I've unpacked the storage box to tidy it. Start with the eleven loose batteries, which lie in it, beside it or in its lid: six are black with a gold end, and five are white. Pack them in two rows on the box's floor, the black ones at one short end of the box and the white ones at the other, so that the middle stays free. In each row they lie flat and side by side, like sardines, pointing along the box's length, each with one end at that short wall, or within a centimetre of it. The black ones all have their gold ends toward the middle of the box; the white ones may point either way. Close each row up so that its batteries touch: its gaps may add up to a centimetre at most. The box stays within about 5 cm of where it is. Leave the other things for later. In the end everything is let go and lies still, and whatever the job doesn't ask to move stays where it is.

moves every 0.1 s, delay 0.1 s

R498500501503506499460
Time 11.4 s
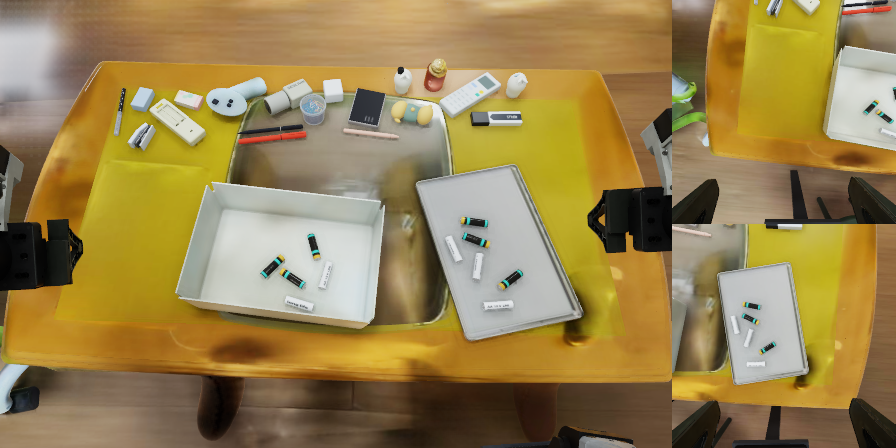C563 R591632321497589545600500506092 L414630310496588547600501505092

R496500502506513498460
R495505507507521497464
R496509509507526497483
R498518514504529497492
R499525517501529497500
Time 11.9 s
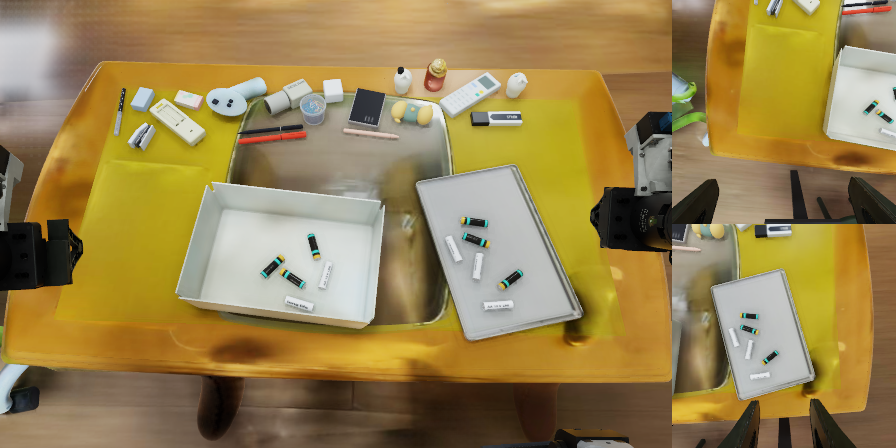C563 R586636324505587549600498492037 L414630310496588547600501505092

R499527520501530496500
R498530522502530495500
R496528523504531494500
R495525524505531494500
R494524525506532494500
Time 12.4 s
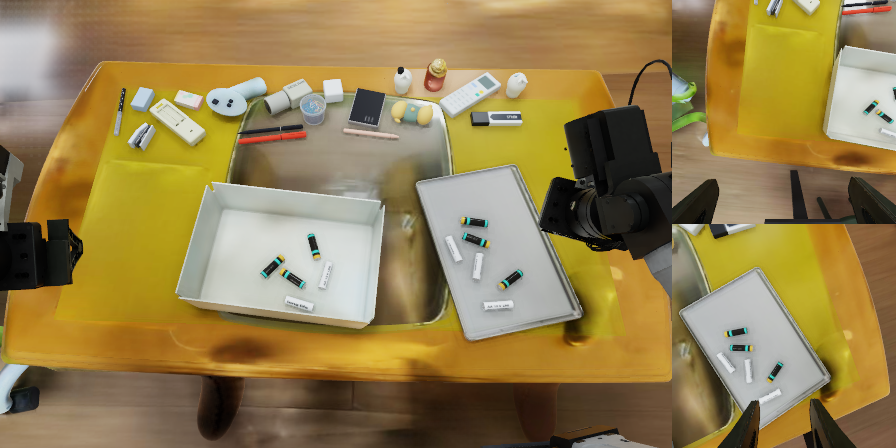C563 R581651332526587541591491460037 L414630310496588547600501505092

R494523527507531494500
R493520528509531495500
R492516531511529495500
R490513530511528496500
R490515528510527496500
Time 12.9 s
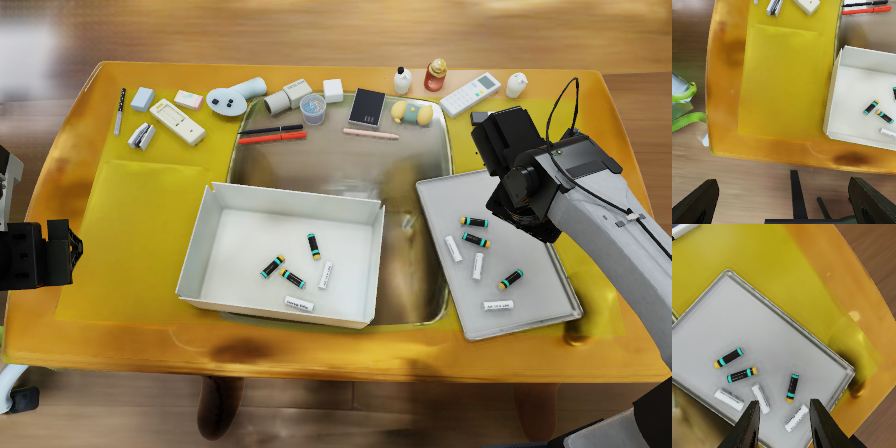C563 R577665339543586529574485434037 L414630310496588547600501505092

R489518528510527497500
R488520527510526497500
R488521527511526497500
R487522526511526497500
R488524526513527498500
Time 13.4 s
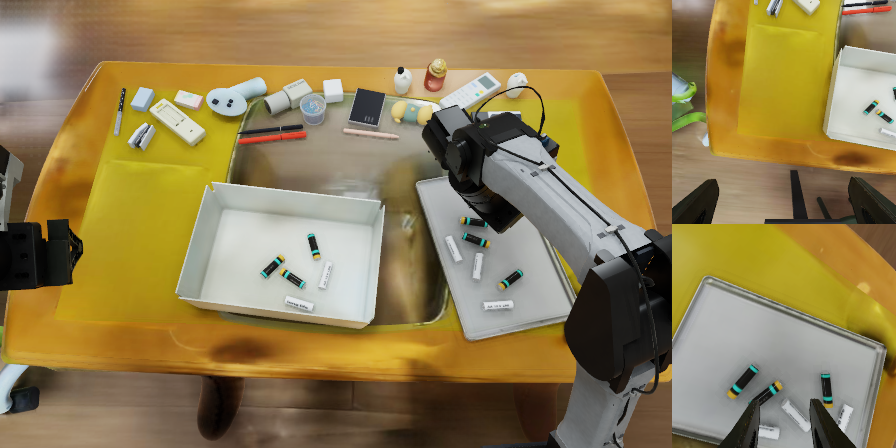C563 R572677347554583514549482415037 L414630310496588547600501505092

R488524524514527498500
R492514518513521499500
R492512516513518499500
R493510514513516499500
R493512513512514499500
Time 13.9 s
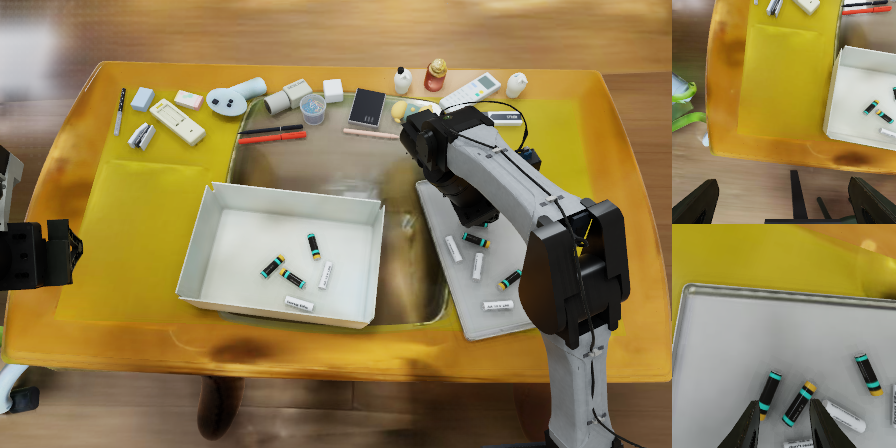C563 R569687352558581505523490403037 L414630310496588547600501505092

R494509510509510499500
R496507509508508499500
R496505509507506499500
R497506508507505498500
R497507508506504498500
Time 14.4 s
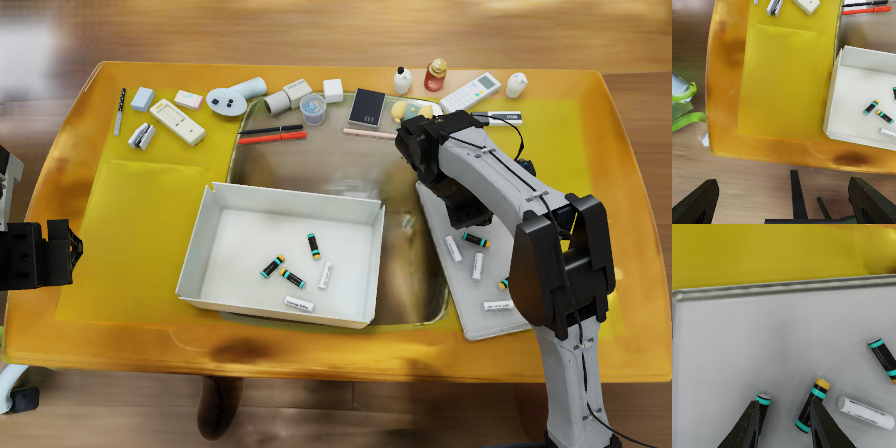C563 R569692352559580503511495401037 L414630310496588547600501505092

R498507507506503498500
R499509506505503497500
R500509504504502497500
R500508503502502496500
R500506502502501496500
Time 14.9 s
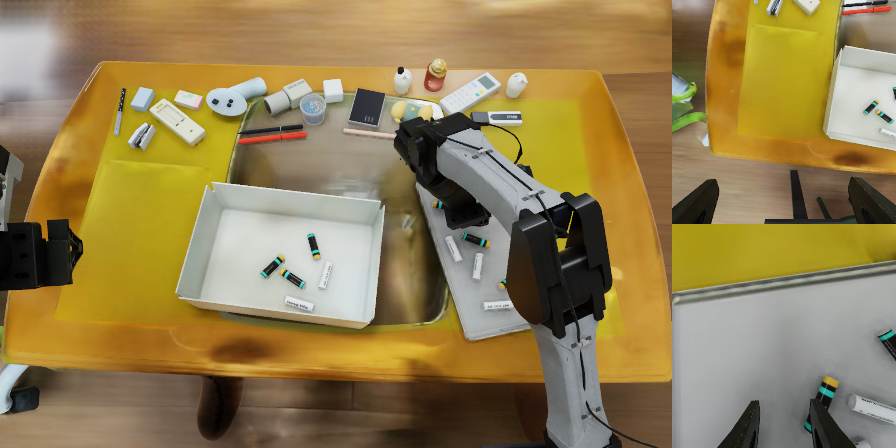C563 R568694353559581503506500400037 L414630310496588547600501505092

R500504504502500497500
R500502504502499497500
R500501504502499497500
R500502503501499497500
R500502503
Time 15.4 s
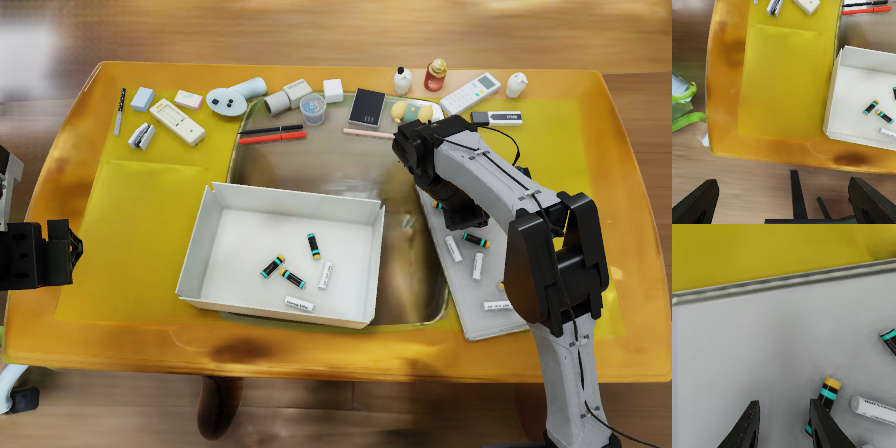C563 R568695353561579503506500400037 L414630310496588547600501505092

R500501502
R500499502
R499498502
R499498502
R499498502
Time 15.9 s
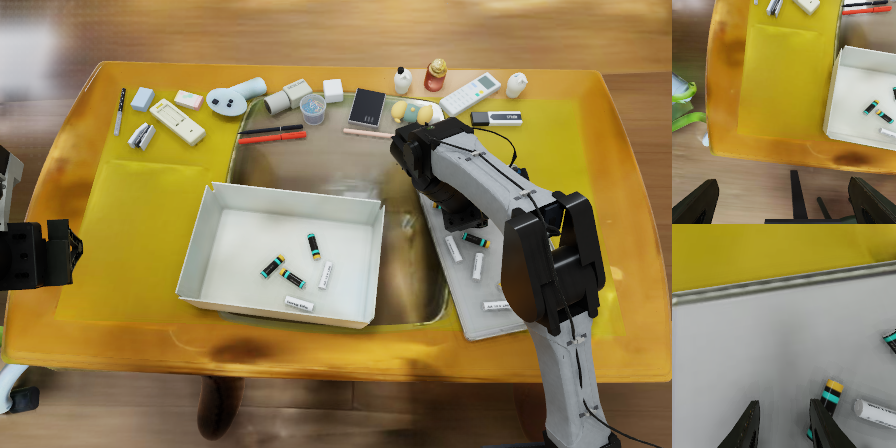C563 R569696354562578504506500400037 L414630310496588547600501505092

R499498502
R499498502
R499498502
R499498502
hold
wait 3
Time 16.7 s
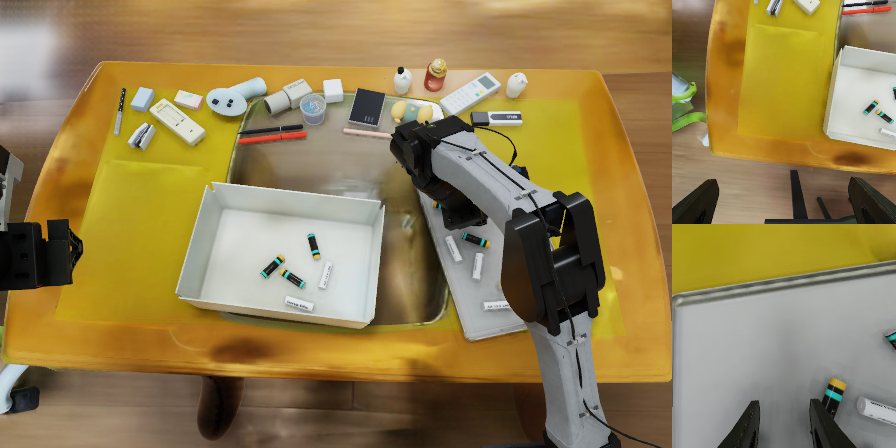C563 R568695354562578505506501400037 L414630310496588547600501505092

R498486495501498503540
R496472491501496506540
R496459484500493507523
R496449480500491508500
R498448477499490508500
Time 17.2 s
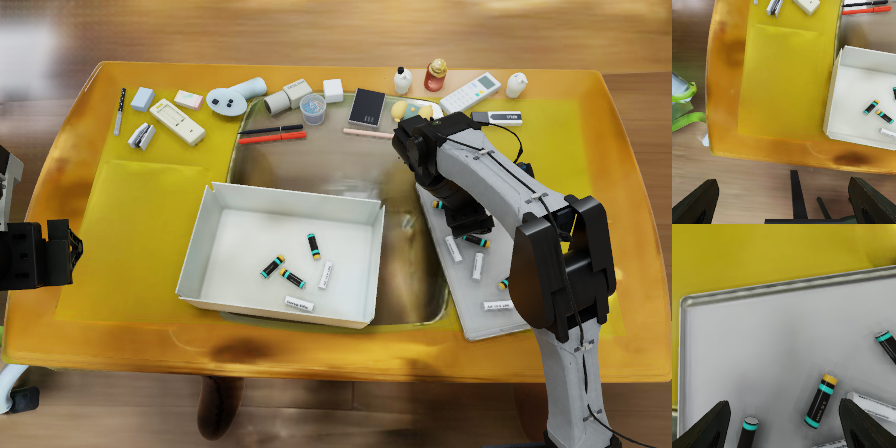C563 R567687353558581510510504401080 L414630310496588547600501505092

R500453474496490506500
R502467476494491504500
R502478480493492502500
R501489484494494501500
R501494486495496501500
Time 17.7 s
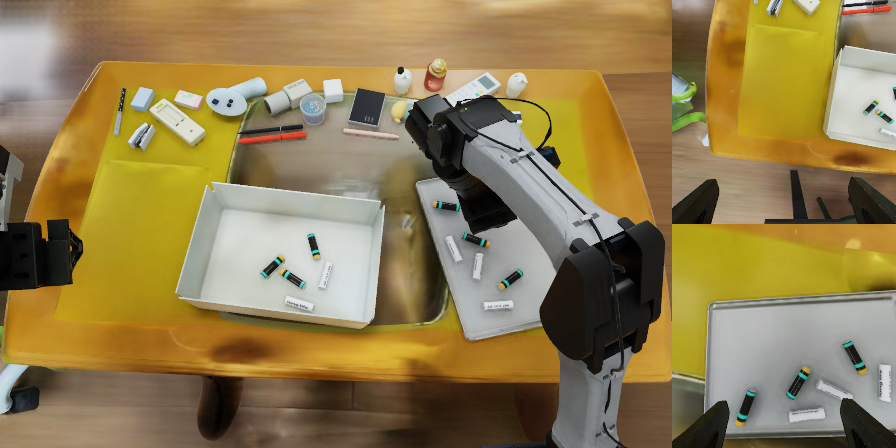C563 R567674349554583513519503402080 L414630310496588547600501505092

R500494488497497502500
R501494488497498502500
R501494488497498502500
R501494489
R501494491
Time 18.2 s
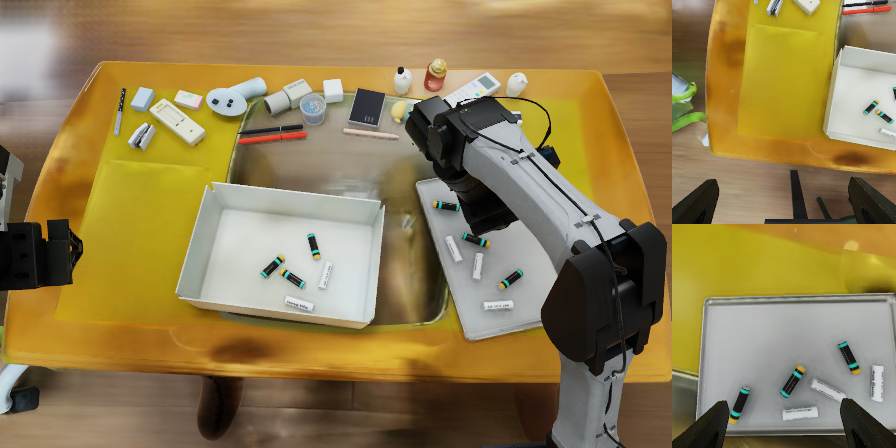C563 R567674347553584512521501402080 L414630310496588547600501505092

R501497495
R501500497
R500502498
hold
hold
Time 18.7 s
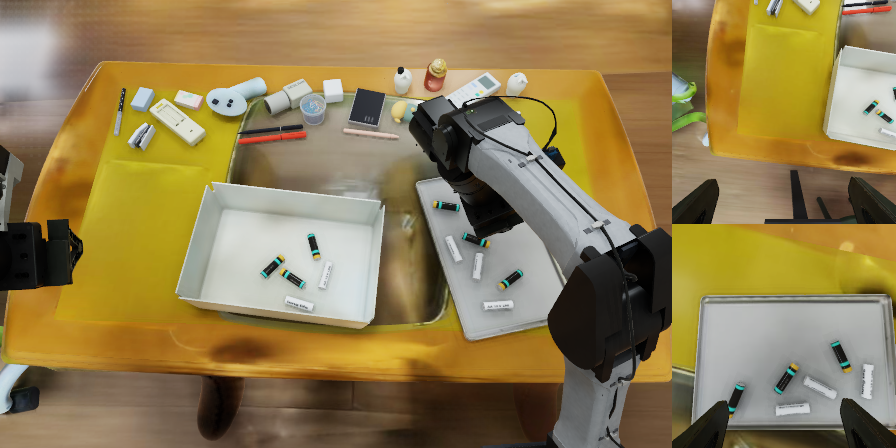C563 R567673346552585512522500402080 L414630310496588547600501505092

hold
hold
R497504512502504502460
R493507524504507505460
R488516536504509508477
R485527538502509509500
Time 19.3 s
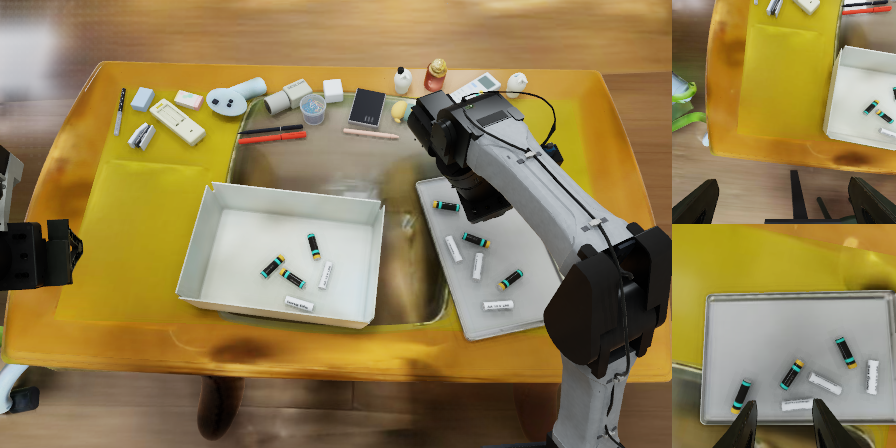C563 R565672349549586513520503402040 L414630310496588547600501505092

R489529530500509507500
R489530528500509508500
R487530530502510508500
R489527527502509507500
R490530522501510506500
